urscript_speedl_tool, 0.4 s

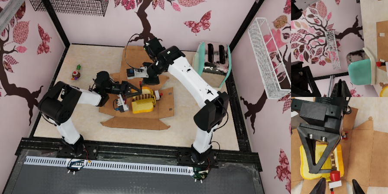R -3 674 477, -47 87 13, -17 -24 96, 37. L -16 726 444, 99 0 -15, 4 96 26, 5. Camera 915, 2 87 50, 100 -2 0

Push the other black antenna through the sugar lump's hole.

speedl(in_tool([0.000, -0.006, 0.022, -0.03, -0.01, 0.01]), a=5) # right
rq_move(151) # right
speedl(in_tool([0.000, 0.000, 0.000, 0.00, 0.00, 0.00]), a=5) # left
rq_move(255) # left
